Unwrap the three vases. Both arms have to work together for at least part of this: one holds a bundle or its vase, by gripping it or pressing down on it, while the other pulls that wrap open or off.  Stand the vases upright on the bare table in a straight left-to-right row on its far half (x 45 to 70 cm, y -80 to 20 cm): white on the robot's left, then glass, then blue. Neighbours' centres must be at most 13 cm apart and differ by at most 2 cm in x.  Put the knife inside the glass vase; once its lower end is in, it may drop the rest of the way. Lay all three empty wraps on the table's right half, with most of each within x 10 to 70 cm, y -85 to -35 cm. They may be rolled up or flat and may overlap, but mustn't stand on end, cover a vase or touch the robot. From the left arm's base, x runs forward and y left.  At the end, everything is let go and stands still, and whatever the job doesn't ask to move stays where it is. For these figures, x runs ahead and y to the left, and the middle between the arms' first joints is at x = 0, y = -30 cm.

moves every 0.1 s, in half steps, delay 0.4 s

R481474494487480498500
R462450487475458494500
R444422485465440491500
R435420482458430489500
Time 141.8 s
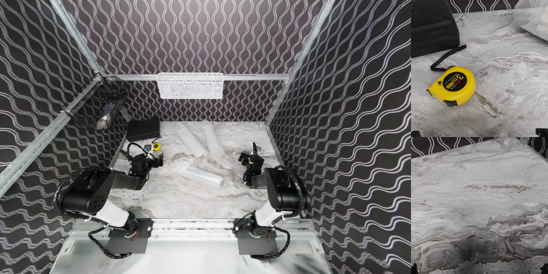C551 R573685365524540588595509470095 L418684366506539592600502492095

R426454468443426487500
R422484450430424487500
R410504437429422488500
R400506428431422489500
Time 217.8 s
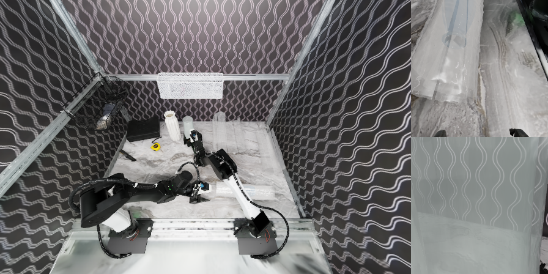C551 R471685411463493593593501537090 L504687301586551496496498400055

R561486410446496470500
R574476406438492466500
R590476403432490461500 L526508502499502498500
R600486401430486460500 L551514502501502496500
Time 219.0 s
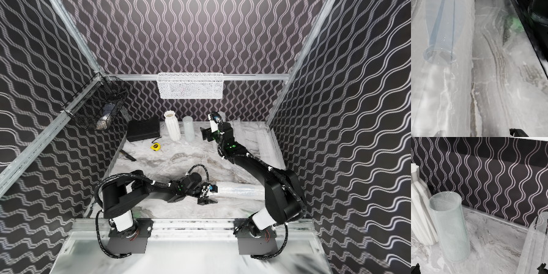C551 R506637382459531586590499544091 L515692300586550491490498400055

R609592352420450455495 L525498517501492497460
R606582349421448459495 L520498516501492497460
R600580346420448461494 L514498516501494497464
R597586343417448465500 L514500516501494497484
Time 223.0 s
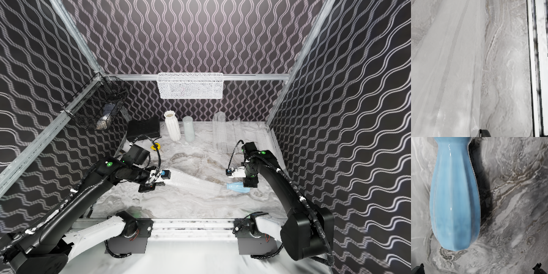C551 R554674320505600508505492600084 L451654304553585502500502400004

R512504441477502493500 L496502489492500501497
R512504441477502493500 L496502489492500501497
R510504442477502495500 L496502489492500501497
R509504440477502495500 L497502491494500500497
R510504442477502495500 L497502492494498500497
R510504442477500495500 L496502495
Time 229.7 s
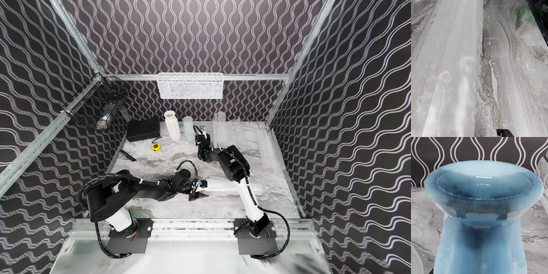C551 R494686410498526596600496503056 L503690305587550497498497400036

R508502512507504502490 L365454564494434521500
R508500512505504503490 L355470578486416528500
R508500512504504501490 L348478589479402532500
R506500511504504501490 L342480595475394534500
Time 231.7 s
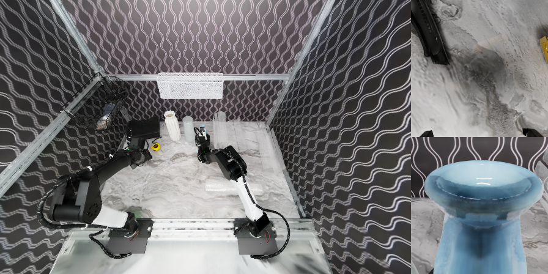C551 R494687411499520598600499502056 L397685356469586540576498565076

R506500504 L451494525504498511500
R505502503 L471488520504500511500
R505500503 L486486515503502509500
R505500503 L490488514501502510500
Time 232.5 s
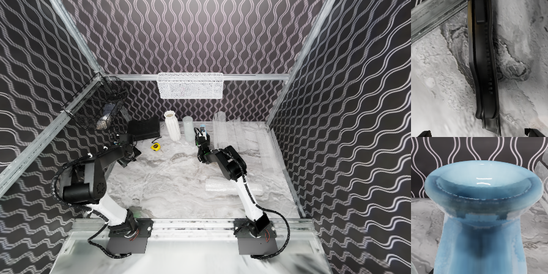C551 R494687411499520598600499502056 L377689360460586531559499581078

R503500503 L489490510501500508500
R503500503 L489490510501500508500
R503500503 L491490511501500508500
R503500503 L491490509501500508500
R503500503 L489488510501500510500
R503500503 L491490511501500508500
R503500501 L489490512501500510500
L489490510501500508500
L489488510501500508500
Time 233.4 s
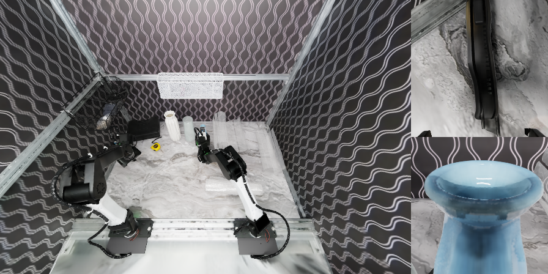C551 R494687412499520598600499501056 L377689360460586531559499581078

L491490509501500508500
L491490509501500510500
L489490510501500510500
L489490510501500508500
L488490508501498508500
L490490508501498508500
L490490508501498508500
L490490508501498508500
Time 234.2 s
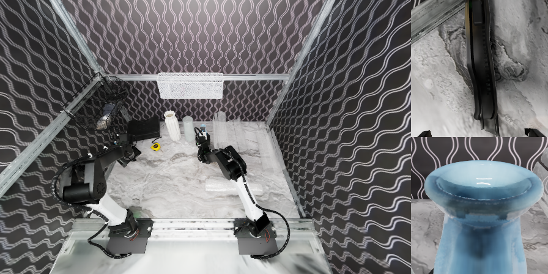C551 R495687412499519598600499501056 L377689360460586531559498581078

R500502500500500500521 L472500524497496505500
R500502500500500500521 L454510540494494502500
R500500500500500500519 L441522549492492496500
L441530543489492493500
R497494465494498500500 L456536527485496488500
R496486432487498500500 L468540517482500485500
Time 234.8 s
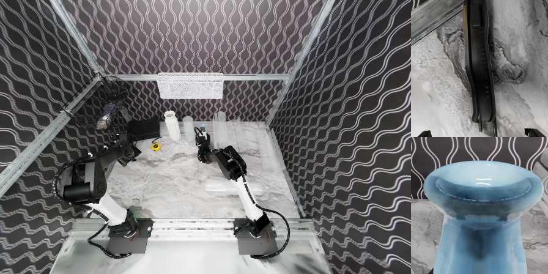C551 R495687412499519598600499501066 L376689362460586531559498581078

R499474403484498501500 L484534503483504487500
R489438396487498506500 L492524496487504492500
R489392398500486513500 L499516492490504495500
R503376396504476513500 L499512496491504497500
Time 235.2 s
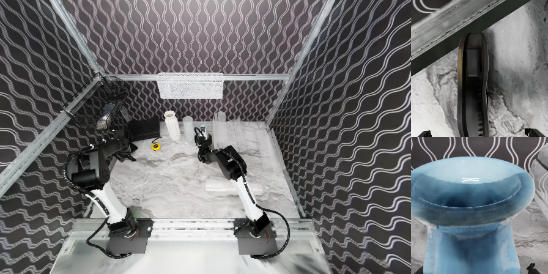C551 R496690410501522597600497500075 L366694370463589526554498584078

R521366392511462513500 L496512499493502498500
R521356394515450514500 L493514498493500498500
R520348394522442514500 L492512496494500500460
R518342395524438515500 L492508496494500502460
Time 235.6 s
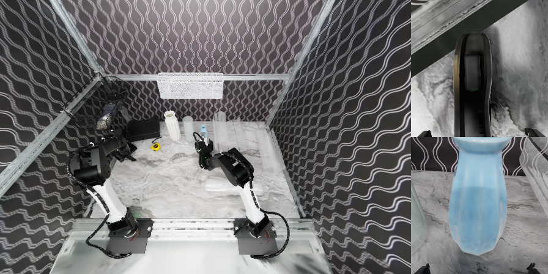C551 R498684391497532595600495505075 L366698371469592523555498584078

R511350393525438513500 L493504498494500502460
R505364389522436509500 L493504498495500504462
R492416418512450504500 L493504498495502504471
R482468447504464501500 L493504498495500504472
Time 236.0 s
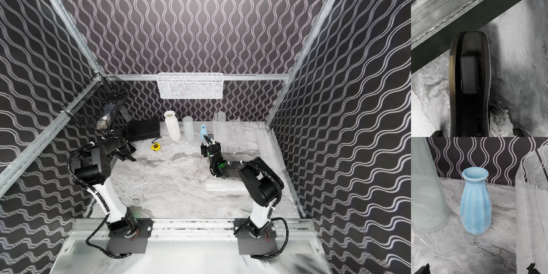C551 R506664375477526594597499524075 L366699371471593522555498584039

R475508470497476497500 L495504497495500504472
R480522477492484496500 L493504498495500504472
R485514482496488499500 L517490488499500509490
R489508485498490501500 L542474480503500514490
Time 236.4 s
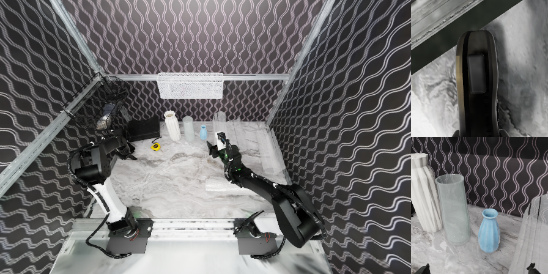C551 R510644364457513589590500543075 L366699371471593522555498583029

R489504487500492500500 L568458463507508521490
R491504486500492500500 L592440454513514525490
R491504486500494500500 L594422458521520531490
R491504486501494502500 L582408468530522534490
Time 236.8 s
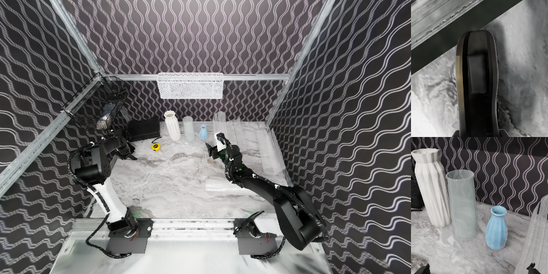C551 R509646363454516587588500547075 L366699371470593522555498583029

R491504486499494503500 L577392483541530535490
R491504486499494503500 L574380494549536534490
R491502486501494502500 L573360511561548537490
R491502486501494502500 L575344528570558538490
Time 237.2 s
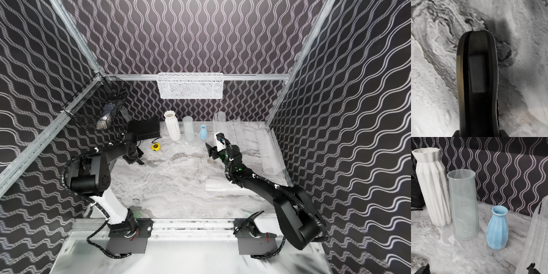C551 R508647363453516587588499547075 L386693361467589530567500574029

R492500488501494502500 L575334536574564539490
R491500486501494502500 L579328541578566537490
R491500486501494502500 L586328543577566535490
R492502488501494502500 L599328543578568533490
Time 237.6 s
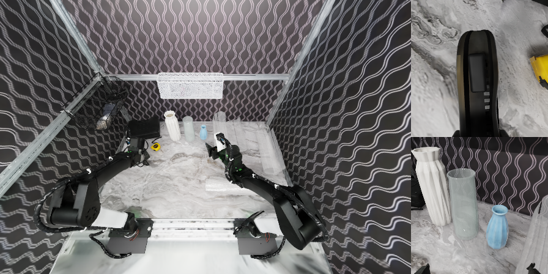C551 R508647363453516587588499547075 L402677358470575559585493553029

R491500486501494502500 L613338553574556526490
R492500488501494502500 L623348560572542520490
R491500486501494502500 L630358568569526511490
R491500486501494502500 L631358576568514503490
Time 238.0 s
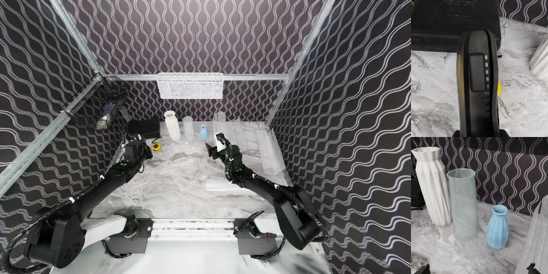C551 R508647363453516587588499547075 L415656363487547587598494518029

R491500486501494502500 L621344580573504497490
R491500486501494502500 L614334576575498492490
R491500486501494502500 L604338573572496489490
R492498488501494502500 L597346571568496488490
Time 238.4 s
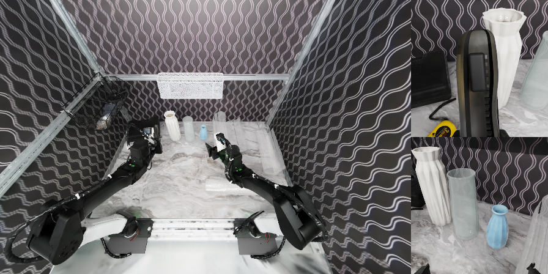C551 R508647363453516587588499547075 L434646370505527596600500495029

R492492490501494504500 L571374575553494489490
R494488494 L553400582541492490490
R496488495 L533428586528492491490
R499488496 L528446590521492493490
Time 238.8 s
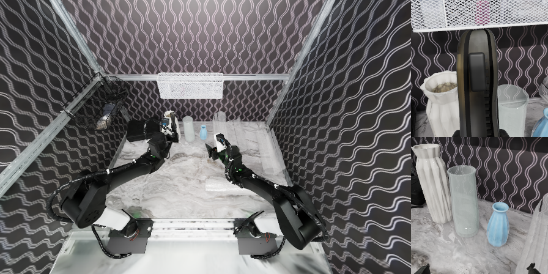C551 R508648363453518586588499548075 L457632384512502599599503488029

R499488496 L524460591513494496490
R499488496 L520468592509494497490
R499488496 L510478562506496498490
R499488496 L506486530
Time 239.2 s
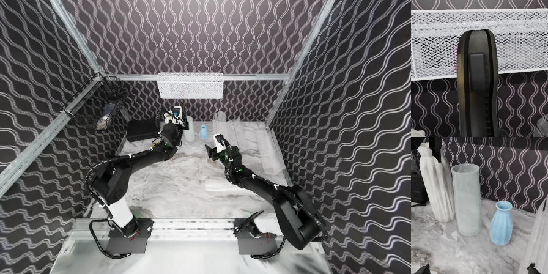C551 R508649362452518586587500549075 L470622400512485598599502488029

R499488496 L502490506
R499488496 L501482502506500498490
R499488498 L500480500508498497490
R499488498 L500480500508498497490
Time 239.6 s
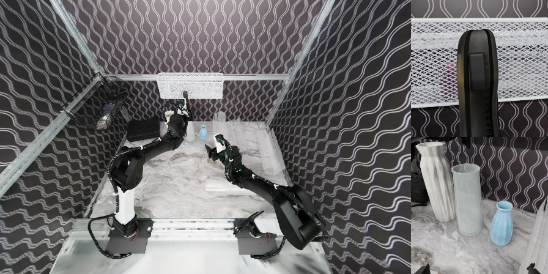C551 R508649362451518586587500549075 L472621412510483598600501490029

R499492498 L500482500508498497490
R500496500 L500482500506498498490
L500482500508498497490
L500480500508498497490
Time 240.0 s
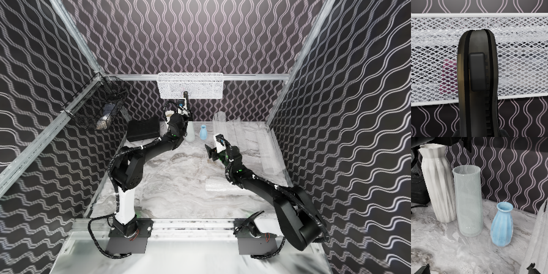C551 R508648362451517585587500550075 L472621412510484598600501490029

L500480500508498497490
L500480500508498497490
L500480500508498497490
L500480500508498497490
L497482499506498498490
L497486499
L497492499
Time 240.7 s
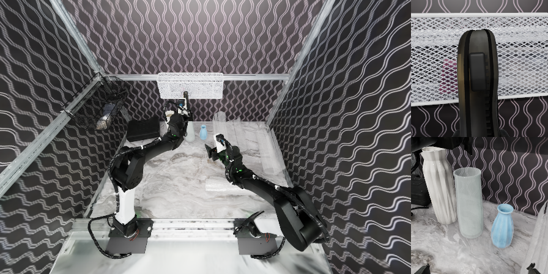C551 R507647362451516585587500550075 L472621412510483598600501490029

L497494499
L497494499
L496494499
L496494499
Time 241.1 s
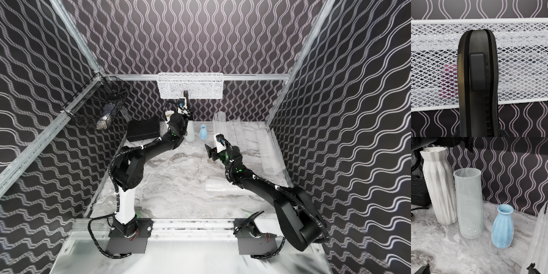C551 R507647362451516586587500550075 L472619412510482598600501490029

L497494499
L497494499
L497496499
L497496499
L497506497
L496518495
L496538495
L496562495
L497584497
L497592499
L496576499
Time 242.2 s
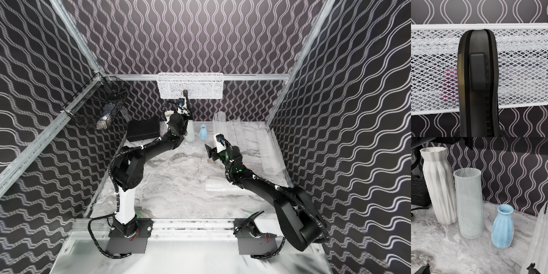C551 R507647362451516586587500550075 L472618412509479597600500490029

L494558496
L494536494
L496524493
L496524495
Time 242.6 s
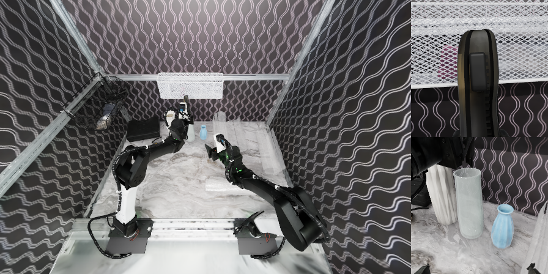C551 R507647362451516586587500550075 L472630412510481598600501490029

L496530495
L494532496496500501527
L495532497496500501527
L497528497496500501524
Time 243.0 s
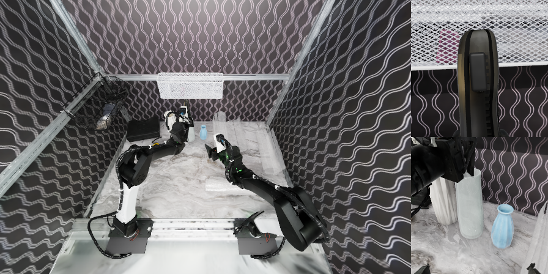C551 R507647362451516586587500550075 L472632412509479597600500490029

L499532498492500503500
L499536498491500503500
L498538501491500505500
L498538501491498505500
